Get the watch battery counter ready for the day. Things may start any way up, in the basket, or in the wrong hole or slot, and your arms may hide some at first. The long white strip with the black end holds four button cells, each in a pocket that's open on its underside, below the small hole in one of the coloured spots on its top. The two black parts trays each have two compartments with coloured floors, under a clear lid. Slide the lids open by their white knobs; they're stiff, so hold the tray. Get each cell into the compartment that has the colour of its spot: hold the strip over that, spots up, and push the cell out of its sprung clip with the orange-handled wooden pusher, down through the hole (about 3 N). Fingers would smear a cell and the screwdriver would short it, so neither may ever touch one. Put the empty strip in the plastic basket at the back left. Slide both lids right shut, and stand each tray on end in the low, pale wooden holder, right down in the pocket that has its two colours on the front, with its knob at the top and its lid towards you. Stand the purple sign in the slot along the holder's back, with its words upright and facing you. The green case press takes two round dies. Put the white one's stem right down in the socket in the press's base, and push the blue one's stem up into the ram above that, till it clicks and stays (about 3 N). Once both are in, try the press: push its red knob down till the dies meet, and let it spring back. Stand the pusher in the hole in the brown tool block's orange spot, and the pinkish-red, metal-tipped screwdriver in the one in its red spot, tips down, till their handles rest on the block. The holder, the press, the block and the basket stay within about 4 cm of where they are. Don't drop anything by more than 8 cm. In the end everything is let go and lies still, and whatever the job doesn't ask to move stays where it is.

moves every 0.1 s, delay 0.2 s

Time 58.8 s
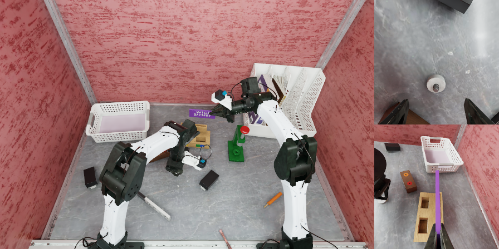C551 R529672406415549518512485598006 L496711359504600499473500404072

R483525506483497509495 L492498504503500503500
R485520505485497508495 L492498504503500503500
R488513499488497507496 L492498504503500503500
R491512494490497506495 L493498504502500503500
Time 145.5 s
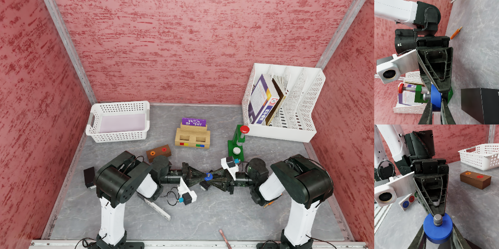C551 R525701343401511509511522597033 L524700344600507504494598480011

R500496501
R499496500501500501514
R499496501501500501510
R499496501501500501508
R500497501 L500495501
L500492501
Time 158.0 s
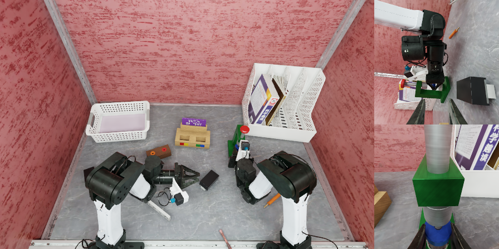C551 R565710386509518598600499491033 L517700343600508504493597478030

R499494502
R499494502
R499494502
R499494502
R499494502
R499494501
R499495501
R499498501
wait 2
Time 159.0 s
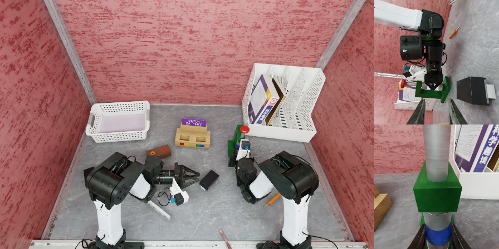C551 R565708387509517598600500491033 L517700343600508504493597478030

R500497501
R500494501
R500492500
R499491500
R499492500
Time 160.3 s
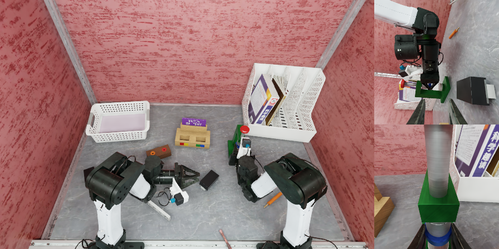C551 R564705387508518598600500491033 L517700343600508504493597478030

R499478502509500505490
R499477502509500505490
R498475502510500506490
R498472502511500506490
R498472502511500506490
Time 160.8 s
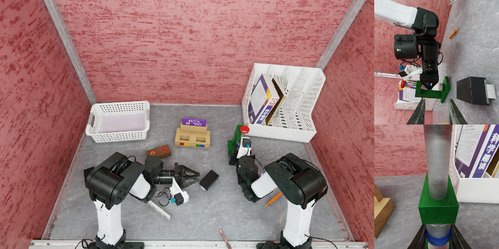C551 R564704387508517598600500491033 L517700343600508504493597478030

R498470502512500507490
R498467503514500508490
R498466503514500508490
R498463503515500508490
R498460503517500509490
R498458503517500509490
R498458503517500509490
R498459503517500509490
R498459503517500509490
R498459503517500509490
R498459503517500509490
R498459503517500509490
R500500500500500500490
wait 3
R500496500502500501490
R500492501503500502490
R499491501504500502490
R499488501505500503490
R499485501506500503490
R499483501507500504490
R499480502508500504490
R499477502510500505490
R499475502510500505490
R499472502511500506490
R498469502513500507490
R498468502513500507490
R498465503515500508490
R498462503516501508490
R498460503517501509490
R498457503518501509490
R498454503519501510490
R498452504520501511490
R498452504520501510490
R498452504520501510490
R498452503520501511490
R498452503520501511490
R498452503520501511490
R497452504520501510490
R497452504520501510490
R498453504520501510490
R499462503517501509490
R499469503515501508490
R499475502513500507490
R499480502511500506490
R498483502510500505490
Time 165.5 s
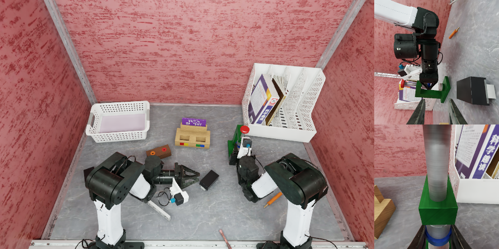C551 R564704387508516598600501492033 L517700343600508504493597478030

R498483502510500505490
R498486501508500504490
R498489501505500503490
R498493501503500502490
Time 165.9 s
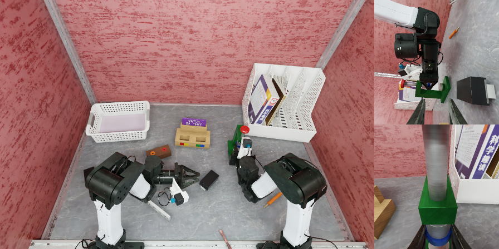C551 R564704387508516598600501492033 L517700343600508504493597478030

R499496501501500501490
R499498501500500500490
R499498500
R498498500
R499498500
R499498501
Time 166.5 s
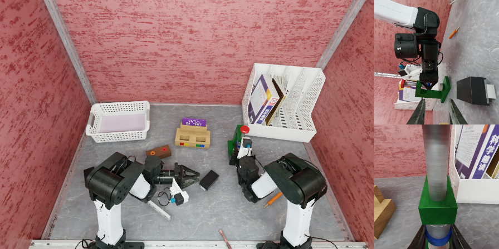C551 R564704387508516598600501492033 L517700343600508504493597478030

R499498501
R498498500
R498498500
R499498501
R499498501
R499498501
R498498500
R498498500
R498498501
R499498501
R499498501
R499498501
R499498501
R499498501
R498498501
R498498500
R499498501
hold
R499498501
R498498500
R498498501
R499498501500500500518
R500498501500500500518
R499498501500500500516
R500505499
R500511498497500498500
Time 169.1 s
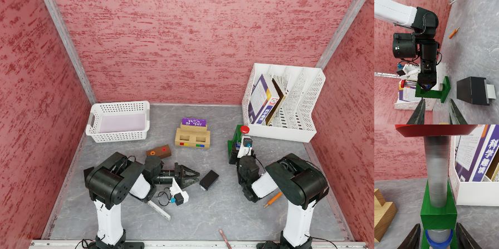C551 R564701387507514599600503492050 L517700343600508504493597479030

R501513498496500498500
R502513483496500498500
R503514468495500498500
R504514469495500498500
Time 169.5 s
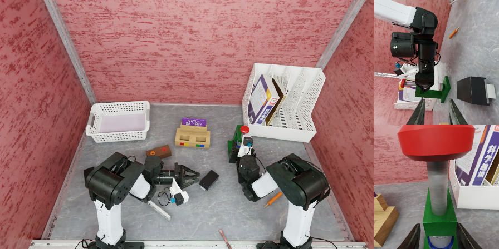C551 R564700387507512599600504492050 L517700343600508504493597479030

R504507468497501500500
R507502469498502502500
R513486472499503505500
R518469482500504508500
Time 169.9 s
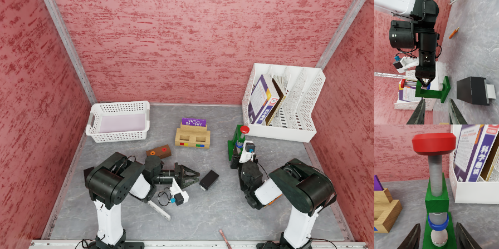C551 R564699379506512599600504493050 L517700343600508504493597479030

R522456491500505510500
R525459493496505509500
R524469495491504505500
R521473497488503503500
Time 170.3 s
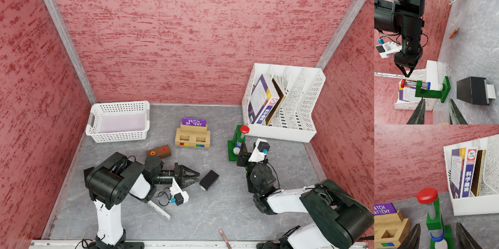C551 R569678373508499600598519492050 L517700343600508504493597478030

R522479496484502498500
R524483495481501495500
R526484496478501490460
R527483498475501486460
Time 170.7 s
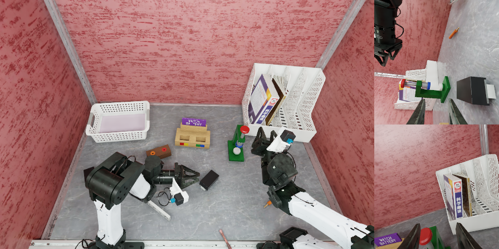C551 R579653370515493599595529487050 L517700343600508504493597479030

R520492505469501482469
R514502511464500479490
R498528519459497480500
R489550523456495482500
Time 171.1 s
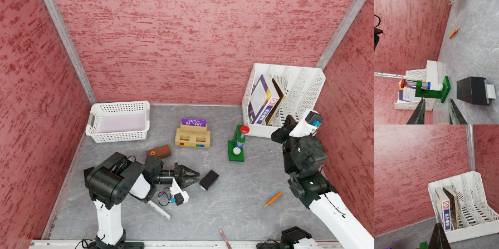C551 R589632369521499598595522480000 L517700343600508504493597479030

R478569524454493485500
R472574521455492486500
R477559511466493490500
R476555506470493491500
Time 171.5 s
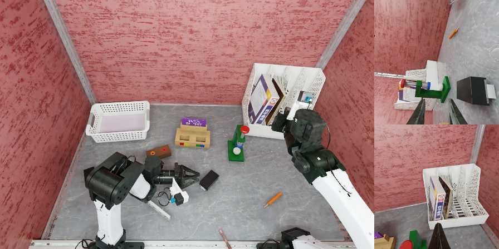C551 R587634377521525595597503478000 L517700343600508504493597479030

R475553505472493492500
R474547506475493494500
R473551505472491497500
R474554500470490499500
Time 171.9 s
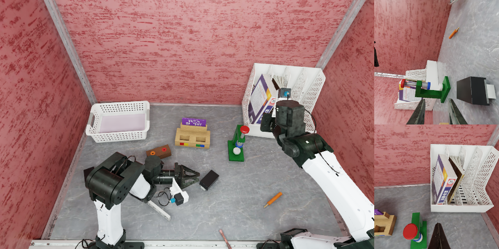C551 R579644381516545588599493486000 L517700343600508504493597479030

R473553500467489502500
R472555497465488504500
R473555498464488505500
R475555498463488506500
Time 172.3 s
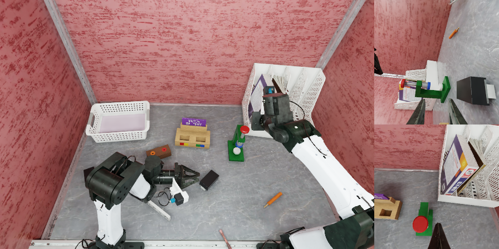C551 R571652384508561579600491497000 L517700343600508504493597479030

R484552499469491504500
R491550499474493503500
R496548494480495501500
R498545494485496500500
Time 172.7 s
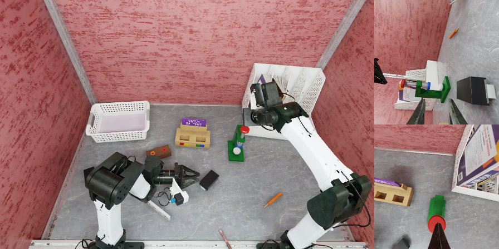C551 R564660389496577563600498508000 L517700343600508504493597479030

R498545493488497499500
R499550492489498498500
R500549492490498498500
R500545492492499498500
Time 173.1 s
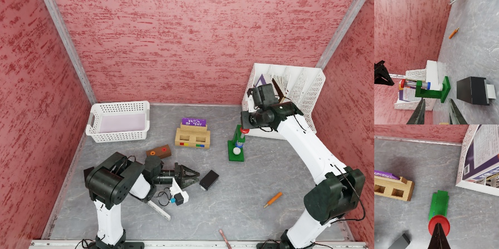C551 R564667389494582557599500510000 L517700343600508504493597479030

R500541493494498499500
R499538492494498499500
R500535491493499499500
R500535489492499498500
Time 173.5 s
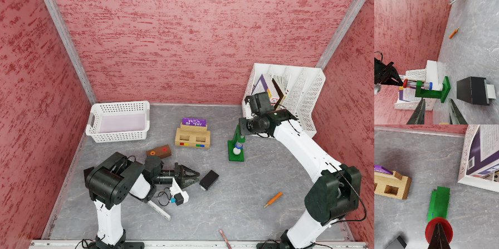C551 R564676388494582556599500510000 L517700343600508504493597479030

R501535487491499498500
R502536485490499498500
R502536484489499498500
R503537482489499498500
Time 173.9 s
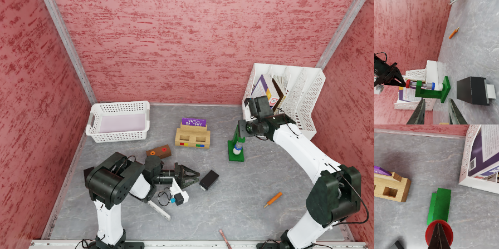C551 R564678389493581559599501510000 L517700343600508504493597479030

R503538481488499497500
R503538481488499497500
R503537481487499497500
R503536481486499497500
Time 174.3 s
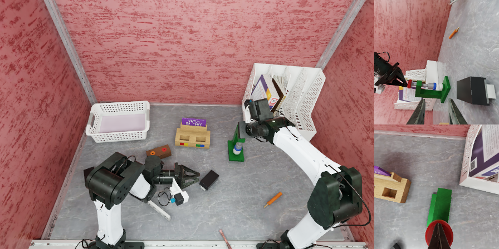C551 R564680389493579560599501511000 L517700343600508504493597479030

R503534481486499497500
R503534481486499497500
R503534481486499497500
R503534481486499496500
R503534481486499496500
R503534481486499497500
R503534481486499497500
R503534481486499497500
R503534481486499497500
R503534481486499496500
R504533481486499496500
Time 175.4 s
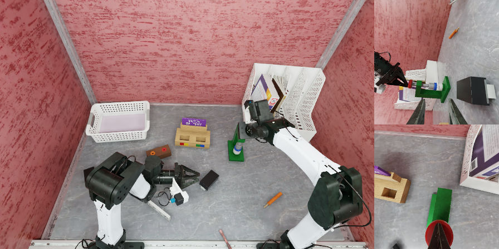C551 R564680389492579561599501511000 L517700343600508504493597479030

R504529483487499496500
R503528483487499497500
R503528484487499497500
R503528484487499497500
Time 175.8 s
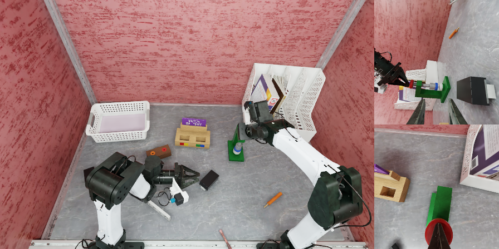C551 R564682389493580560599501511000 L517700343600508504493597479030

R503528484488499497500
R503528484488499497500
R503528484487499497500
R503527484488499496500
R503526484488499497500
R503526484488499497500
R503526484488499497500
R503526484488499497500
R503528485488499497500
R502529487489499497500
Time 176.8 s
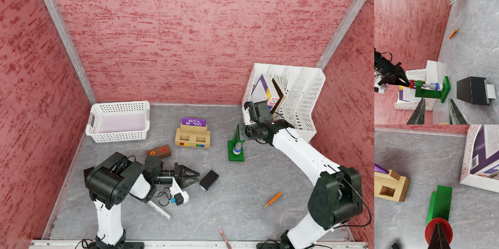C551 R564682388493580560599501511000 L517700343600508504493597479030

R502528488490499497500
R502527488491500497500
R502529487491500497500
R503532486491500497500
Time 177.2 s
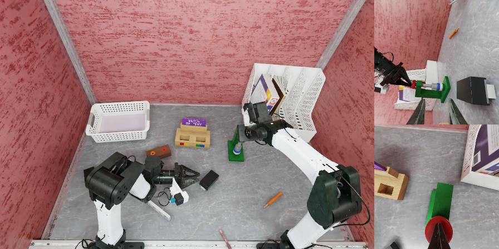C551 R564684388493581558599501511000 L517700343600508504493597479030

R503533485491500497500
R503533485490500497500
R503533485489500496500
R503533485488500496500
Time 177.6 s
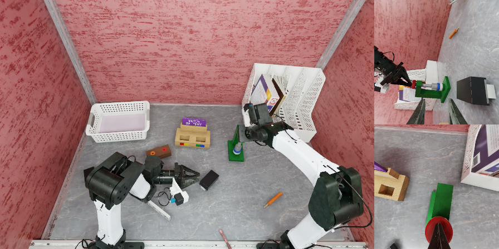C551 R564684388492580560599502511000 L517700343600508504493597479030

R503533485488500496500
R503533485488500496500
R503533485488500496500
R503533485488500496500
R503533485488500496500
R504523481488500496500 L498506504495494503540
R505514477488500496500 L497512507489489505540
R505503478488500496500 L496513506484485507529
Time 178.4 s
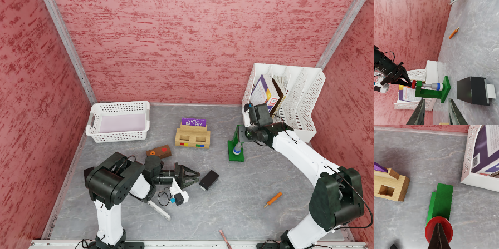C551 R564684388492579560599502511000 L517700343600508504493597478039

R505491479488500496500 L496511505481482508509
R504480482489500497500 L497508503480481509505
R503471487492500498500 L498508502479480509500
R502471488494500498500 L497511503477479509500
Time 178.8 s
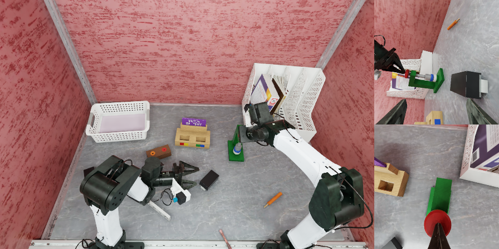C551 R565682385493583556599501511000 L515701344598514516491594467077

R502473488494500498500 L495515504475478509500
R504479479490504502540 L494517504475478509500
R506481472486508506540 L494517503475478509500
R511480470485513510532 L495516502476478509500
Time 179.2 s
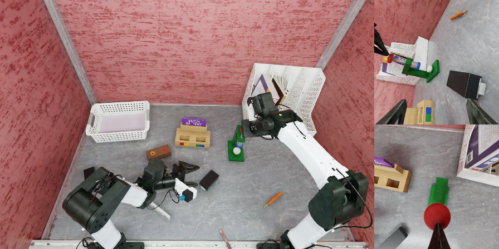C551 R565672382494585552599500511007 L516700344593524529493586450077

R515480471484516512508 L496514502476477509500
R523488476487522508500 L497511504477477508500
R527495478489525504500 L498508505478477508500
R528506479492527500500 L497507504478477508500
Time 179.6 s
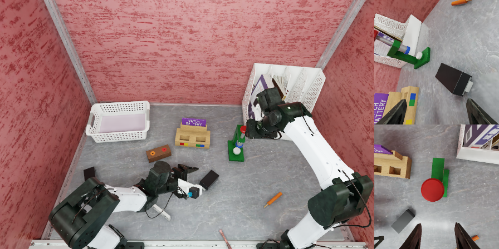C551 R569668374492592538600508500047 L515703343584539539498573432077

R530510481495528497500 L497507503479477508500
R532516481495529498500 L496507501479478508500
R533514482497529499500 L496507500480478508500
R526504489501522500500 L495505500485483506500
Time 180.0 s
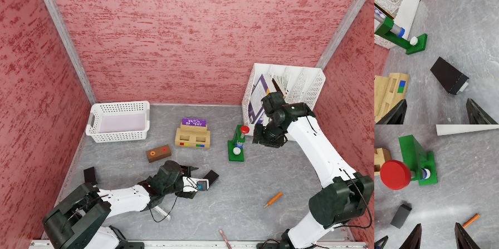C551 R576675366499597524597507476047 L516703343572553545508558419077

R523505489501521502500 L496504500485483506500
R521508488501521503500 L496504499484483506500
R517506491501518503500 L499502499487486505500
R515509490500519505500 L499504499486486506500
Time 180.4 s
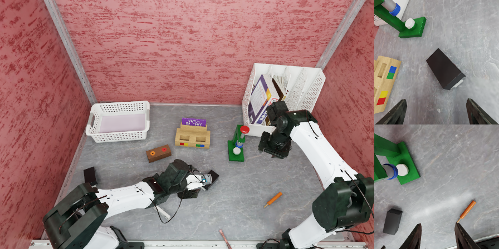C551 R583682359503599515589504455047 L516704343561565546518545413077

R514511489500519507500 L498509497484484507500
R513509490500517506500 L499508497487487507500
R515510489499517507500 L500505498487486507500
R516511490499517508500 L499506498486485508500
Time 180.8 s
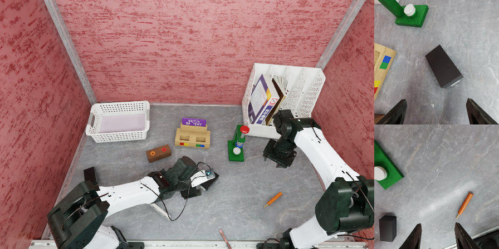C551 R589690353501600506579503439047 L517704343552573544528534410077

R515509491500515507500 L500505499488487507500
R514512489498513507500 L500505499488486507500
R513514489498512507500 L499506498488486508500
R514518486496511508500 L501505499488486508500
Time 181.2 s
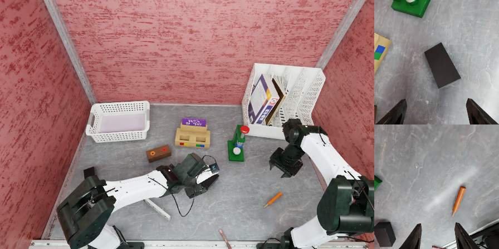C551 R595697347495600498568502427047 L518704343543580541538525411077

R515521482495509507500 L502504498489487508500
R512521482495506507500 L501504497489487508500
R509521483495503507500 L501505497490488508500
R508519486496502506500 L500505497492490507500
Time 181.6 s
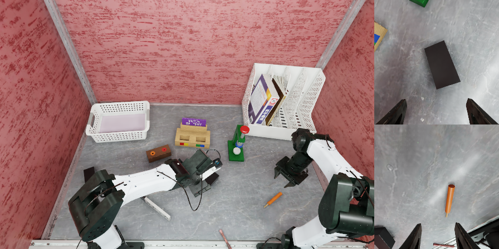C551 R599704340486599490558500419047 L520704343534587537548518414077

R506512493499500504500 L498505497494492506500
R504505499 L500505496491490508500
R503501504503498500500 L504505497487487510500
R503499505503499500500 L507505496484484511500
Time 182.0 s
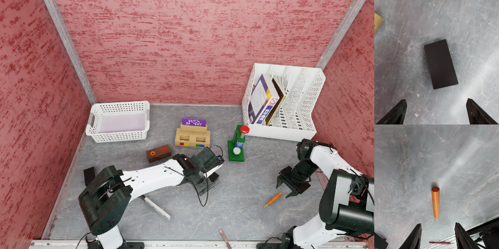C551 R601711333479596483555498417047 L521704343527591532555513418077

R503498504 L504508492481483511500
R503498504 L499509490482486511500
R502498504 L498509491484489510500
R502498504 L497508493487492508500
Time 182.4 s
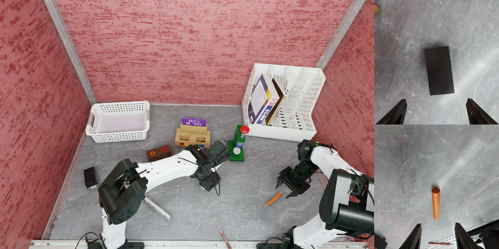C551 R601711333478596484556499417047 L526704345517596524566507425077

R502498503 L499507495488493507500
R502497503 L500507496489494507500
R502497503 L500506498490494506500
R503497504 L496506497492496506500
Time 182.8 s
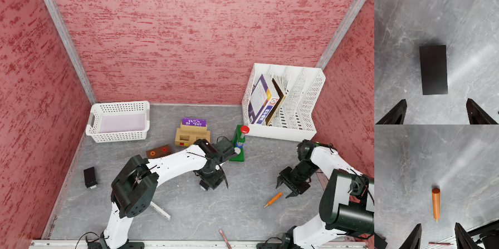C551 R601711333478596484556499417047 L528705345511598514571502430077

R503497504 L493506496494497505500
R503497504 L493505495496499505500
R503497504 L494505496497499504500
R503497504 L496505497497500504500
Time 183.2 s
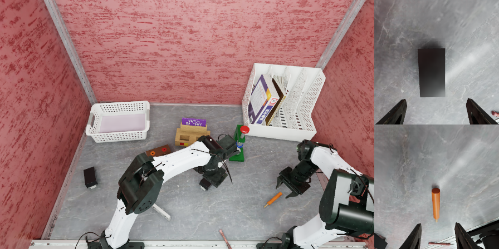C551 R601712333478596484556499417047 L529705345509599510574500433077

R502497504 L496505498498500503500
R502497504 L496505498498500503500
R502497504 L497505498498500503500
R501497504 L496505498498500503500
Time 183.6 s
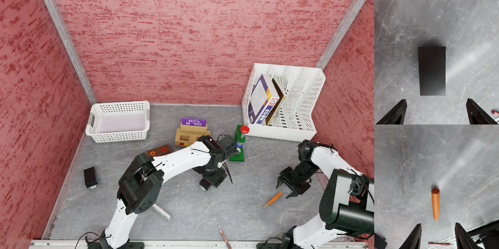C551 R601712333478596484556499417047 L529705345508599509574500433077

R501497504 L496505498498500503500
R501497504 L496505498498500503500
R501497504 L496505498498500503500
R501497504 L496505498498500503500
R501497504 L497505499498500503500
R501498503 L497504499498500503500
R501499502 L499502500
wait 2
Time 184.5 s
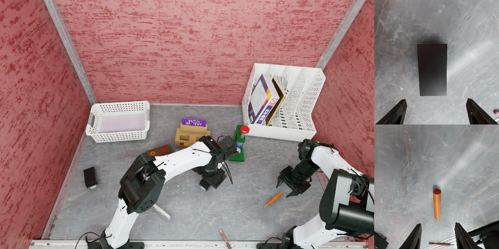C551 R602711334478597485556500417047 L528707344506600507574501433077

hold
hold
hold
hold
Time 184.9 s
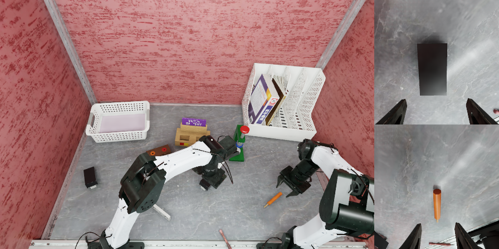C551 R602711334479597485556500417047 L528707344505600507574501433077

hold
R499510502
R498518504
R497523504
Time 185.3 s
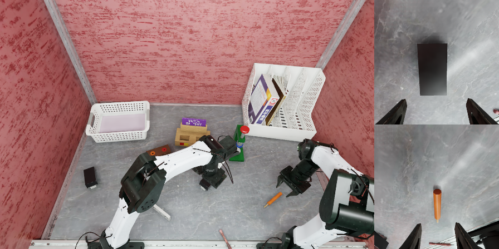C551 R602711334479597486556500417047 L528707344505600507574501433077

R495525498
R494522495
R494518494
R494516493
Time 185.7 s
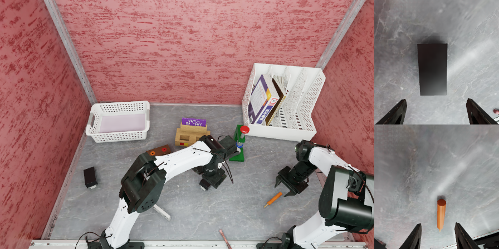C551 R602716336479597487557501418047 L528707344505600507574501433077

R494515492
R494514490497502500500
R494513490497502500500
R494512490497502500500
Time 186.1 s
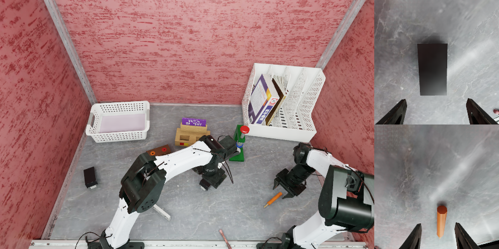C551 R601719335480597488557501418047 L528707344505600507574501433077

R495510491
R496507493
R497506494
R497505493
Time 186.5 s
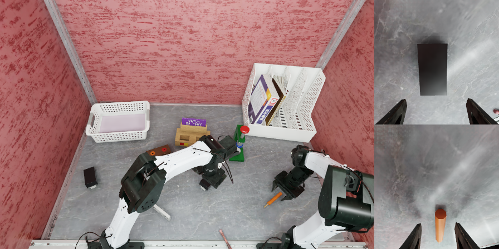C551 R600721334480597487556501417047 L528707344505600507574501433077

R496505493
R496505492497501501500
R496505492497501501500
R497505492497501501500
R496505492497501501500
R496505492497501501500
R496505492497501501500
R496505492497501501500
R496505492497501501500
R497504493
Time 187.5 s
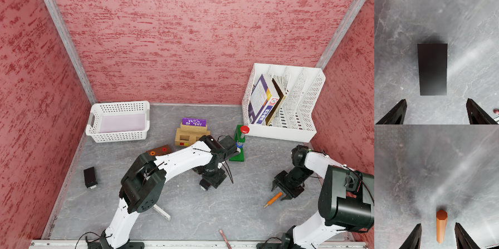C551 R600722334480597488556501417047 L528707344505600507574501433077

R498502496
R499501498
hold
hold
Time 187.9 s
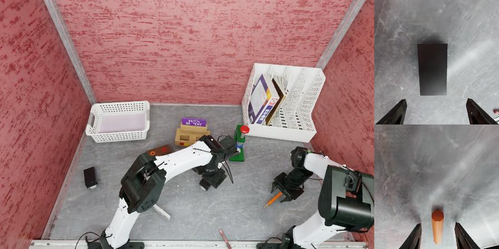C551 R600722333479597486556500417047 L528707344505600507574501433077

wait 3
R499501499499500500460
R499500500500500500460
R500500500500500500474
R500500499500500499489
R500500499500500499489
